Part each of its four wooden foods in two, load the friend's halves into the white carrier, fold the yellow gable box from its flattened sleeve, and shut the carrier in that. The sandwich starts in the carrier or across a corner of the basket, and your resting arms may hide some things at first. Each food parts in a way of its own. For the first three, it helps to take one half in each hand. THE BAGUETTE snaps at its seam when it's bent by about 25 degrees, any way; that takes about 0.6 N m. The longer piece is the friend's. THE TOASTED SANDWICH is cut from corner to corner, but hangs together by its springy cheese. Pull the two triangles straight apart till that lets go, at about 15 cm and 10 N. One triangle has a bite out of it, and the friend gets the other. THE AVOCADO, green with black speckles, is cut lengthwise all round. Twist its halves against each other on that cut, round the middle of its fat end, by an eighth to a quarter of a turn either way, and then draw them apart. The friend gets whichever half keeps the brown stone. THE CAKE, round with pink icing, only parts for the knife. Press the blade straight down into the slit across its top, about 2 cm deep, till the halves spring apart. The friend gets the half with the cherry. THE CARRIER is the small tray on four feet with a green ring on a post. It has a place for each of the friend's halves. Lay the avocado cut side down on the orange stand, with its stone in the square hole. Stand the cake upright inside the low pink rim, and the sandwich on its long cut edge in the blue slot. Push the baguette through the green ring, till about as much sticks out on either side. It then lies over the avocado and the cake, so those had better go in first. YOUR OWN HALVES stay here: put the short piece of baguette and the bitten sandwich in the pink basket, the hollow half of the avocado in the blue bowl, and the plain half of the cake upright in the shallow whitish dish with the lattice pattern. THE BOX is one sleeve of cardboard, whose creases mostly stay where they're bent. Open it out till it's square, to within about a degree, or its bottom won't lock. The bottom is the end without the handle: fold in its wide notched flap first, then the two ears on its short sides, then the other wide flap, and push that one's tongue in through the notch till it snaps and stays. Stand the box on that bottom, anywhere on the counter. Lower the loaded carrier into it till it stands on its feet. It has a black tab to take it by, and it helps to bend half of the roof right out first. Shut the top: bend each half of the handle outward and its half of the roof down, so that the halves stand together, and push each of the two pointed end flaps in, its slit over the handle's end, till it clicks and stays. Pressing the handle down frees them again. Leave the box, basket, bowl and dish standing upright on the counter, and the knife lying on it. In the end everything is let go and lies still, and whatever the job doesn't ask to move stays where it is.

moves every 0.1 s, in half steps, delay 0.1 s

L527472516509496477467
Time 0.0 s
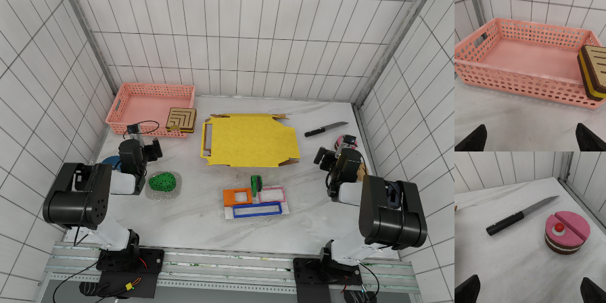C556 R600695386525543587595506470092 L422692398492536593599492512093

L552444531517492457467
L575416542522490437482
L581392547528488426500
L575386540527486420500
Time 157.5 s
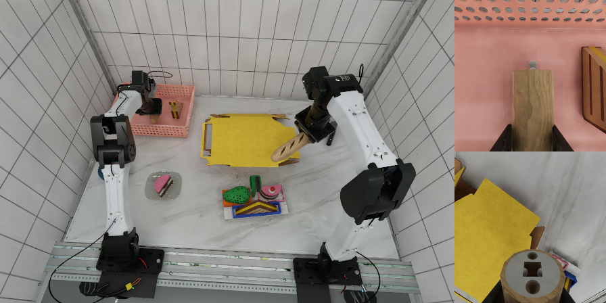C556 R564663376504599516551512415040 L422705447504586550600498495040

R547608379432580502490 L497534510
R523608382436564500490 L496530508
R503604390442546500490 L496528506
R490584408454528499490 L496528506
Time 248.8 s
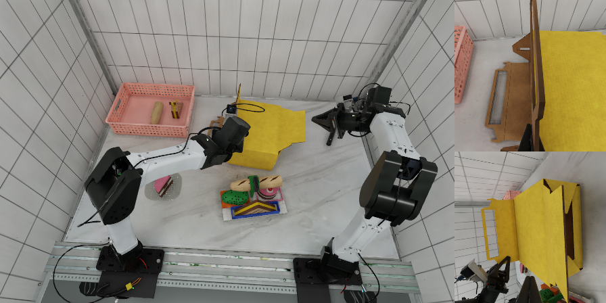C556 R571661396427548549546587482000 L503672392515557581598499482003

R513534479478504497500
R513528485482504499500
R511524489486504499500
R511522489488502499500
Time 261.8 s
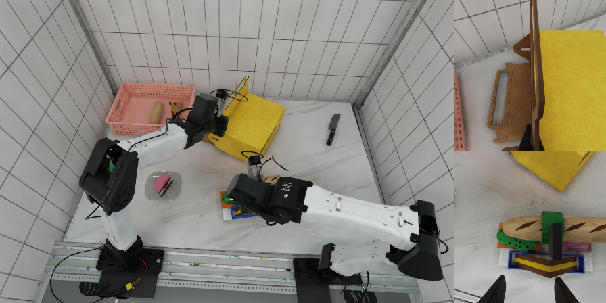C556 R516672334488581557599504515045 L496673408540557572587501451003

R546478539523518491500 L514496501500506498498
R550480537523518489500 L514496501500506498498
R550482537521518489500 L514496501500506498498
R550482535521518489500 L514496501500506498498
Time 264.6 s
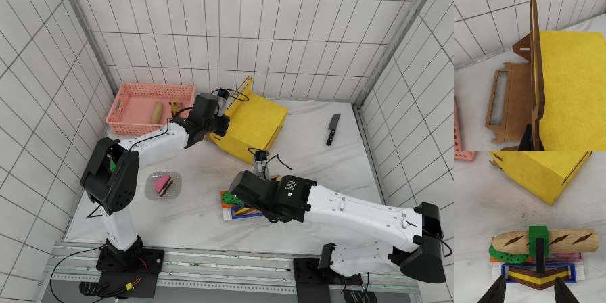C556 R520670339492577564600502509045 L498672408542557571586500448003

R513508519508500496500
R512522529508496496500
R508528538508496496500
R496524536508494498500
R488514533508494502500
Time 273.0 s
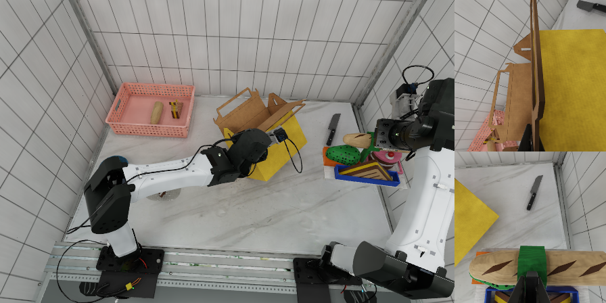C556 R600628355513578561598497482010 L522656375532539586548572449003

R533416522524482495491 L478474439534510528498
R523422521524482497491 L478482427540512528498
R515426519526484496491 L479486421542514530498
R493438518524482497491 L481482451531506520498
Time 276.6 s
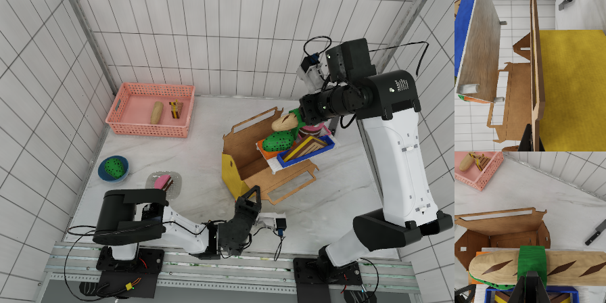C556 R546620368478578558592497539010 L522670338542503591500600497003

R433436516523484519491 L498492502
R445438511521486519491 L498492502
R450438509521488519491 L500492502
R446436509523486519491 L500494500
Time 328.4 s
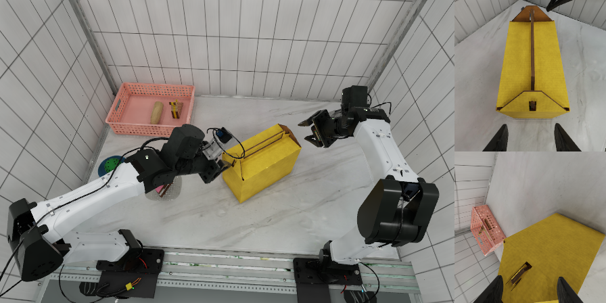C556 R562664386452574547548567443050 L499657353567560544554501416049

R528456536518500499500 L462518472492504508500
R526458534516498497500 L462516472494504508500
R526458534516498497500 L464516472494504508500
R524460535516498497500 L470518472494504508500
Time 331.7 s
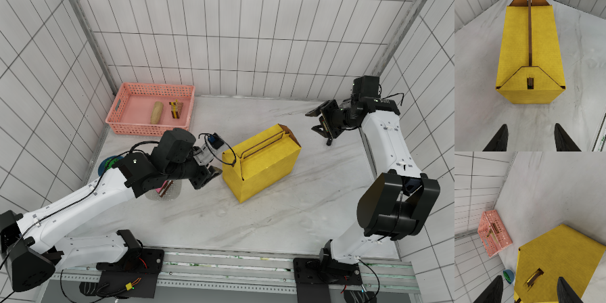C556 R567658391453571552548570448050 L492658348565564541553500415049

hold
hold
hold
hold
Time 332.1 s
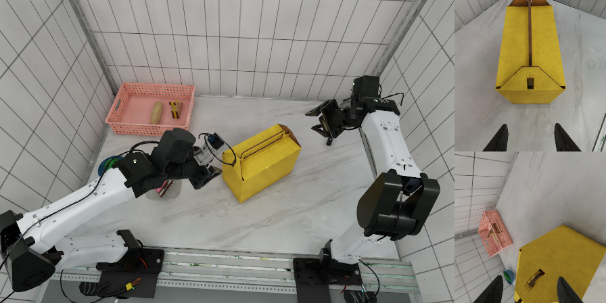C556 R567658392453571552548571448050 L492658348565564541553500415049

hold
hold
hold
hold
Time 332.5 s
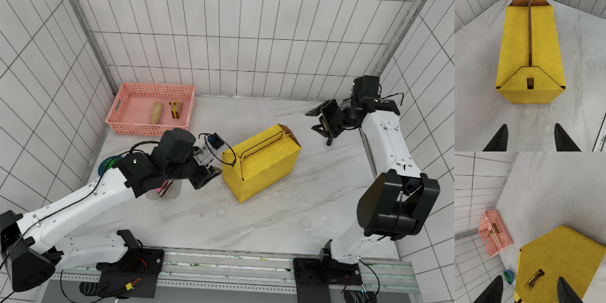C556 R567658392453571552548571448050 L492658348565564541553500415049

done
